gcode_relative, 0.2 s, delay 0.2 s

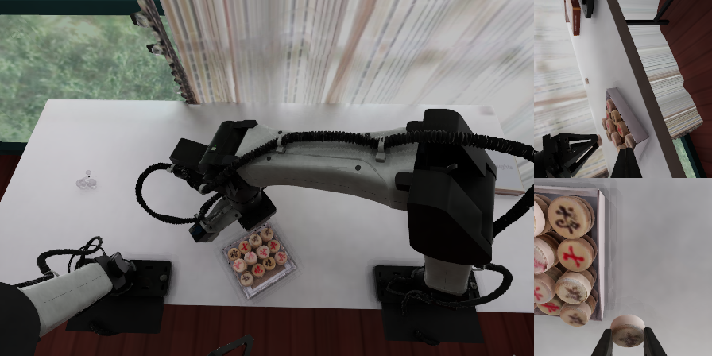R 128 44 59, -2 -6 -100, 80 60 -5, 23. L -105 42 65, 67 -59 -46, -34 31 -89, 0. Camera -38 2 614, 41 2 -91, 2 -100 -1

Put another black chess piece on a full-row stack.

T1 G91 G1 X-11.3 Y2.4 Z-8.6 A0.0 B-0.2 C0.0 S17.7
